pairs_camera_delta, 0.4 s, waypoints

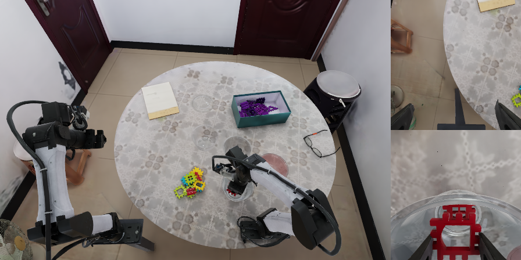R 178 249 927, -7 53 85, 49 -72 49, 50. L -387 40 777, 2 10 99, 100 -6 -1, 92. Camera 980, -2 -56 -83

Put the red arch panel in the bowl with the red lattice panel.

R: position x=+11 y=+13 z=+15 rotation rx=-0.6 ry=+1.2 rz=-0.9 grip=-12 | L: position x=+0 y=+0 z=+0 rotation rx=+0.1 ry=+0.0 rz=+0.0
